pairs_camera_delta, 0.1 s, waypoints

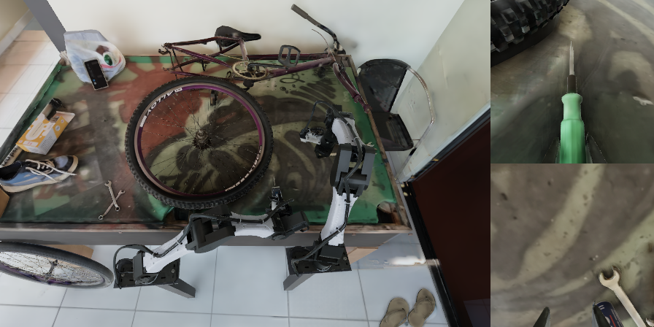R 328 -45 1086, -3 43 90, 49 -78 39, 32. L 135 158 1040, 4 -46 89, 98 -13 -11, 20. Camera 978, -1 -54 -84

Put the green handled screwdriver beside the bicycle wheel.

R: position x=+35 y=-9 z=+26 rotation rx=-11.5 ry=+8.4 rz=-22.7 grip=-1 | L: position x=-2 y=+1 z=+5 rotation rx=+0.0 ry=-0.7 rz=-0.2 grip=-20
